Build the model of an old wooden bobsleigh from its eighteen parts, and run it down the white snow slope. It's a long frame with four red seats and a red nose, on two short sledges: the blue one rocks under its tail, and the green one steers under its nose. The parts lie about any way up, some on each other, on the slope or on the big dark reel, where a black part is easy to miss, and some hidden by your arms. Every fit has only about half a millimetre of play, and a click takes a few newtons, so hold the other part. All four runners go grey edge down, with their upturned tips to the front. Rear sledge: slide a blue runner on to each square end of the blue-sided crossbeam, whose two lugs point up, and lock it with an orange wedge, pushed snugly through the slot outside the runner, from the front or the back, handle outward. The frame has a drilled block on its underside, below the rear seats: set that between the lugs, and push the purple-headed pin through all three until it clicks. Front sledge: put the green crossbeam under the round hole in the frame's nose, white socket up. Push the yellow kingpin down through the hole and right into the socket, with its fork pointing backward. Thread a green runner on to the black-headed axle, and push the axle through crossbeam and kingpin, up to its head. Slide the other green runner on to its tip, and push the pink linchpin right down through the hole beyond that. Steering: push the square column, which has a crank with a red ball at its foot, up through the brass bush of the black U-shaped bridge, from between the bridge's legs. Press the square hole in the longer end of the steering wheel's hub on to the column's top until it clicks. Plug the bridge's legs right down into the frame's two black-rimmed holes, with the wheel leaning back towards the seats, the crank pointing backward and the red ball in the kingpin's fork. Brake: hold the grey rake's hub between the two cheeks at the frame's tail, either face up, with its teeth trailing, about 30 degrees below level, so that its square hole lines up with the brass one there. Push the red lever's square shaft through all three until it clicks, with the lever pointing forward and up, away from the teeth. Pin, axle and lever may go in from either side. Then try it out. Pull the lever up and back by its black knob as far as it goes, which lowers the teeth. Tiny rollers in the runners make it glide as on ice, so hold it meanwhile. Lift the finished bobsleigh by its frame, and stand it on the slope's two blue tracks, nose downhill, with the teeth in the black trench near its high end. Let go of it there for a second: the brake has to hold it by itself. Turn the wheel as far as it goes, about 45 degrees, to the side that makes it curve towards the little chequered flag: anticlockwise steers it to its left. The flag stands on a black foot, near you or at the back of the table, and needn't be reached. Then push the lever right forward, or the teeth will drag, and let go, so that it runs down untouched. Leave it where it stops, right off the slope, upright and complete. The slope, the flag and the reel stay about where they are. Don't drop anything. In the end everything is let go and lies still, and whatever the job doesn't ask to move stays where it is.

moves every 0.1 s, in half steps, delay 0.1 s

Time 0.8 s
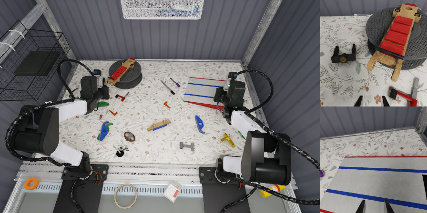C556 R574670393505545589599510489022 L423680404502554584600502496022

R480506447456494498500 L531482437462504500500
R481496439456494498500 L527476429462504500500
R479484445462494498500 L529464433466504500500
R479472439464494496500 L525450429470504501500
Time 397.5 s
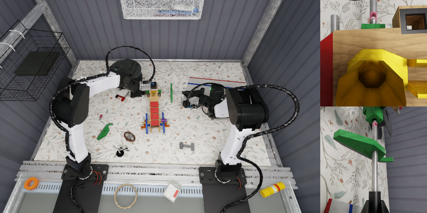C556 R530686400428527564503410542013 L479689401549583528498533406021

R490500500
R490500500
R492500502
R494500502
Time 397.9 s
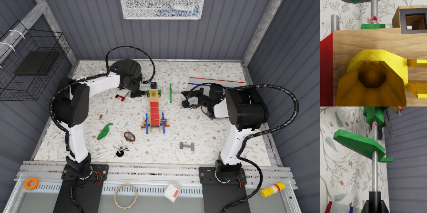C556 R529686399428528563503410543013 L479689401548583528498533406021

R496500502
hold
hold
hold
hold
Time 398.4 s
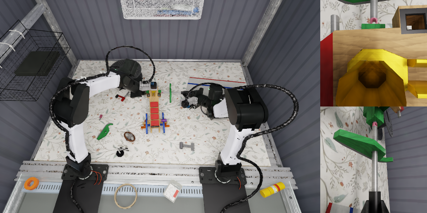C556 R529687399428528563503410543013 L479689401548583528498533406021

hold
hold
R490498500
R482498501
R474498501
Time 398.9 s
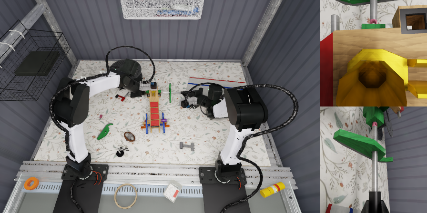C556 R528686399428528564503410543013 L479689401548583528498533406021

R474498501
R474498501
R474498501500500502490
R482500503
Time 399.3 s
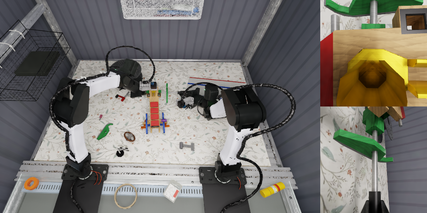C556 R524686399428528564502410542013 L479689401549583528498533406021

R484500503
R484500503
R480500503
R484500503
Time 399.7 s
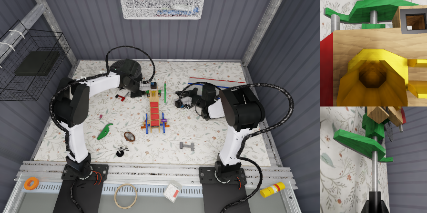C556 R521686399428528564503410543013 L479689401549583528498533406021

R486500503
R486500503
R490500502
R492500502
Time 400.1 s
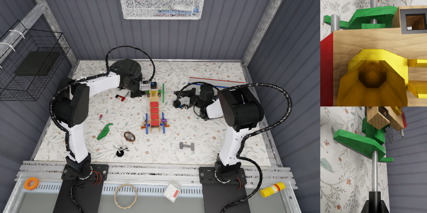C556 R519686399428528564503410543013 L479689401549583528498533406021

R496500502
R498500504
R498500504
hold
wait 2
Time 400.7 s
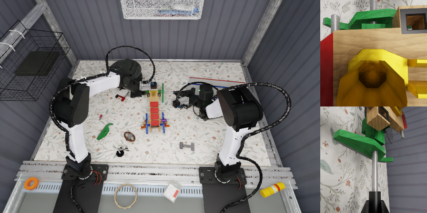C556 R518686400428528564503410543013 L479689401549583528498533406021

hold
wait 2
R490498498
R482498499
R474498499
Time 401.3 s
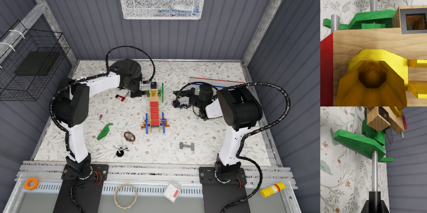C556 R518686400428528564503410543013 L479689401548583528498533406021

R470498499
R470498499
R472498499498500502490
R472498499
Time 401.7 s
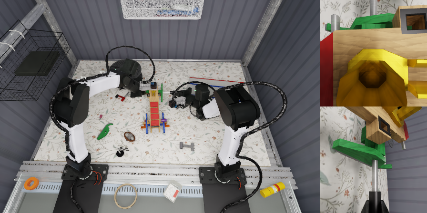C556 R513686400428528564503410543013 L479689401549583528498533406022

R472498499
R470498499
R470498499
R478498499
